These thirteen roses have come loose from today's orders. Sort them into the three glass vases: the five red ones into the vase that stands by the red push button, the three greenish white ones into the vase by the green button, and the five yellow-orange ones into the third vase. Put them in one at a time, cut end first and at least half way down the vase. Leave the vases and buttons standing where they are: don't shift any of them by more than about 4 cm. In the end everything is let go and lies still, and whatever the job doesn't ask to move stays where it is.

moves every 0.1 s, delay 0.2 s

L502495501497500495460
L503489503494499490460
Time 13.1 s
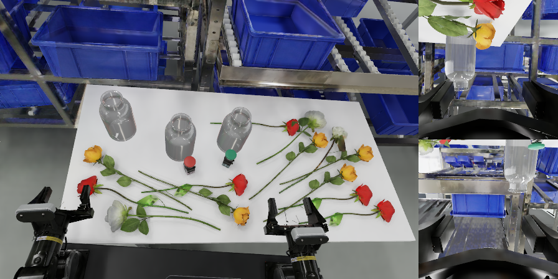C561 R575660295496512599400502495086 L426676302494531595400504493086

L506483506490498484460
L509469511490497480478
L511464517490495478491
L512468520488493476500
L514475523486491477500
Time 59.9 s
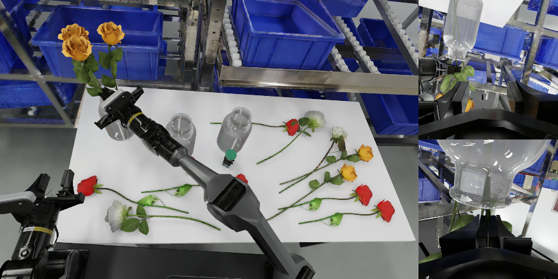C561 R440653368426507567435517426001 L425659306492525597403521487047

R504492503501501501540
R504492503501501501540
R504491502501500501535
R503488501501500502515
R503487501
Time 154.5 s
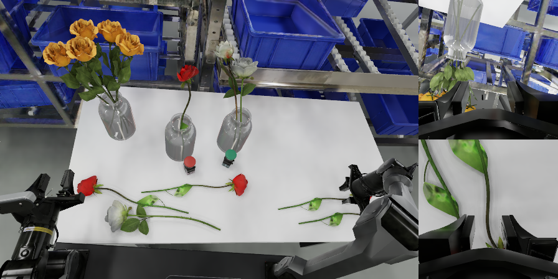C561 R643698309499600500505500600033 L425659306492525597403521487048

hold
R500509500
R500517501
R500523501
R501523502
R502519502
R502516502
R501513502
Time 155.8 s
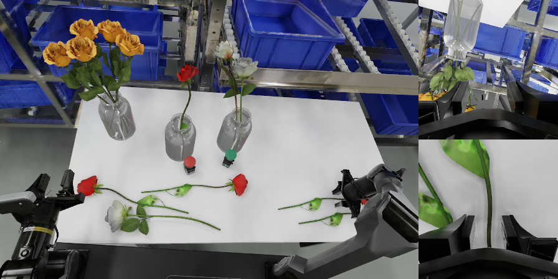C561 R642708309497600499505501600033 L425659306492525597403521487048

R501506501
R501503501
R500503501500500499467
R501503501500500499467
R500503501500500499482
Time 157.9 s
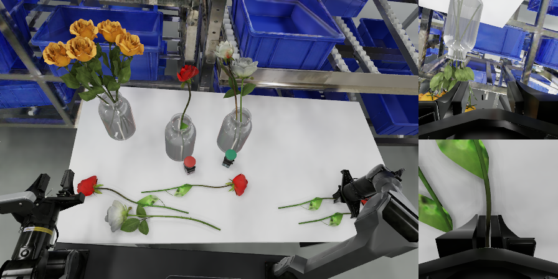C561 R642707309498600499506501600005 L425659306492525597403521487048

R482428553515481487496
R475432557517479486496
R471434559518478486496
R466434558520478486496
R463432558522478486496
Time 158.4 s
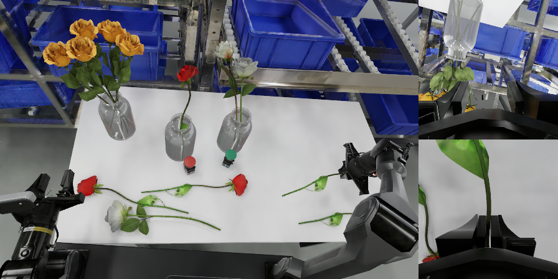C561 R636683327510598514484487598005 L425659306492525597403521487048

R459430556523478486496
R456428555524478487496
R451427551525479487496
R448425547526479488496
R444423541527479489496
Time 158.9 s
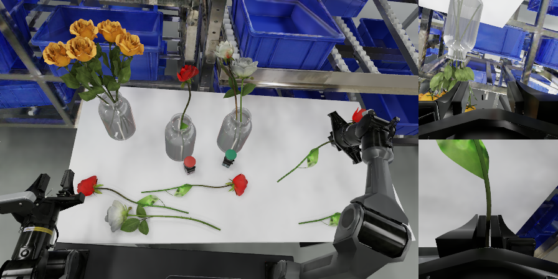C561 R620663347516591539453473584005 L425659306492525597403521487048

R442421537528479490496
R439419532528479491496
R436418528529479492496
R434417522529479493496
R432416518530479494496
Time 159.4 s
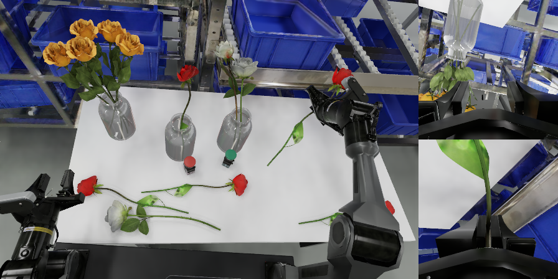C561 R597642361511577563428463559005 L425659306492525597403521487048

R429417512530479495496
R427417508530479495496
R425419504530479496496
R424421500530479497496
R423423496530478498496
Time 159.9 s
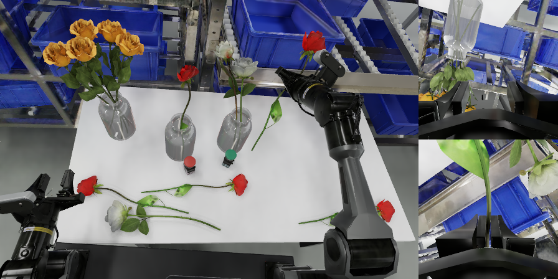C561 R568623367495560580413458526005 L425659306492525597403521487048

R422424492531478498496
R421426487531478499496
R420429483530478500496
R423434480529479501496
R425440478527480502496
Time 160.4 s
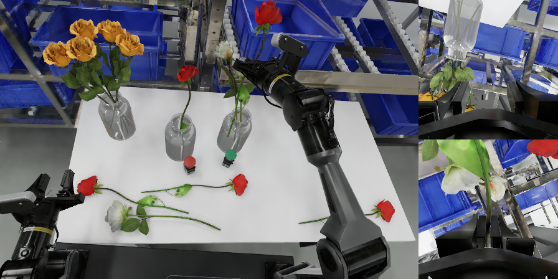C561 R536608365471542586408463488005 L425659306492525597403521487048

R433448478524483503496
R441453479522485504496
R453456481520488505496
R461457483519490506496
R477458489516493506496
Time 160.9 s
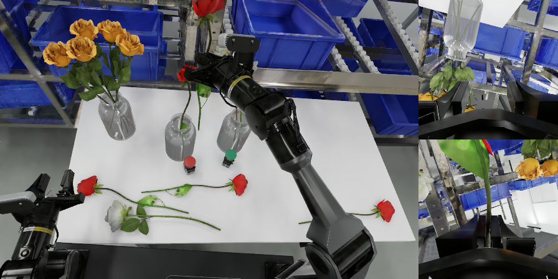C561 R506601358450530581414471458005 L425659306492525597403521487048

R489457493515496507496
R497457496513498508496
R499457496512499509496
R499457496512499509496
R499458495512499509496
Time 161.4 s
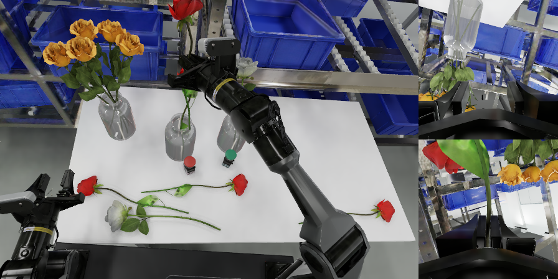C561 R499602356446528579416475451005 L425659306492525597403521487048

R499463496511499508496
R500473496508499506496
R501481496506500504496
R501488497503500502496
R501494498
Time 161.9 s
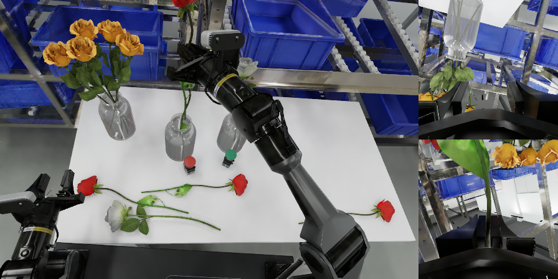C561 R498593356444518581418475449005 L425659306492525597403521487048

hold
hold
R500502501
R500502501
R500502501
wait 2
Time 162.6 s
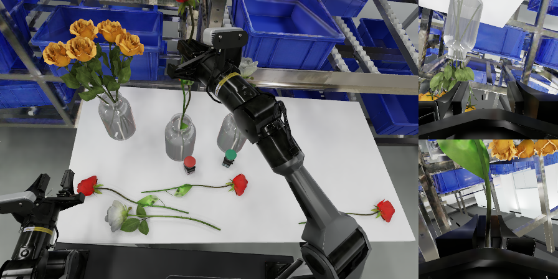C561 R498591355443515581419474448005 L425659306492525597403521487048

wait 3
R497510503
R494519506501500500496
R492528507
R492533508
R494534505
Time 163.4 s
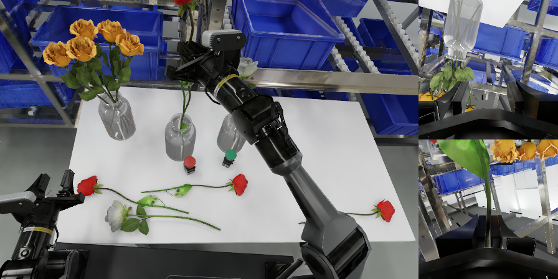C561 R498594356444515581418475448005 L425659306492525597403521487048

R496534503
R496535502500498500496
R496534500
R497536499500498499496
R498539500
